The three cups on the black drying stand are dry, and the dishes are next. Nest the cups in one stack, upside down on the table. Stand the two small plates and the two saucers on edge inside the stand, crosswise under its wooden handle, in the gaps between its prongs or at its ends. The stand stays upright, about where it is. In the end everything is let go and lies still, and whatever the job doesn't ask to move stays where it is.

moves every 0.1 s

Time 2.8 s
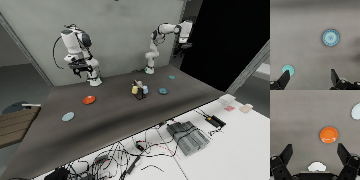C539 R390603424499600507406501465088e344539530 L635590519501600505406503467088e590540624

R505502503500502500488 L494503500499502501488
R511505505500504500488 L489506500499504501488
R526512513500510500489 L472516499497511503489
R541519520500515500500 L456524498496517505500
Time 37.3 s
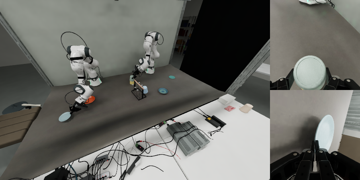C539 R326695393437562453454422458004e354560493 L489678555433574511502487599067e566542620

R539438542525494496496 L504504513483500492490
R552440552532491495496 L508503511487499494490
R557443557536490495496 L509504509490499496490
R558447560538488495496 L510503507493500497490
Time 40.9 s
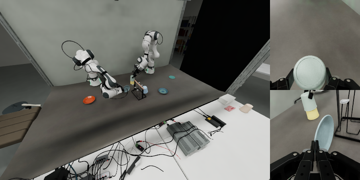C539 R462677483535540585584526453004e365575483 L491679558438579500501501600067e566540626

R504494507
R501496506
R499498504
R499500502
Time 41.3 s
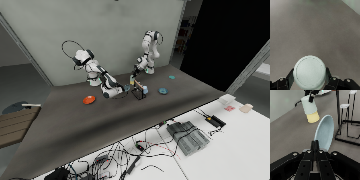C539 R463676484535538586585527454004e365575483 L491679558438579500501501600067e566540626

hold
hold
hold
hold
hold
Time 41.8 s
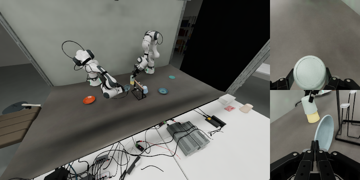C539 R463676484535538586584528454004e365575483 L491679558438579500501501600067e566540626

L499500500500500500514
L499500500500500500510
L499500500500500500510
L500500499499500500507
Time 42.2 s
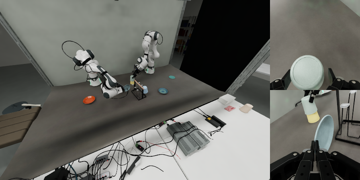C539 R463676484535538586584528454004e365575483 L491680559438579502501499600078e565540625

L503493496
L505485494
L513471494
L521458494
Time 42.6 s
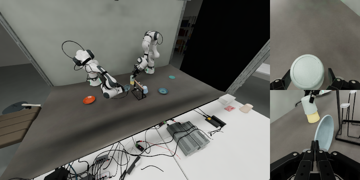C539 R463676484535538586584528454004e365575483 L491679558438578502502499600078e566540626

L532446491498498499500
L542440490499497499500
L551448474500493497500
L555460460500490495500
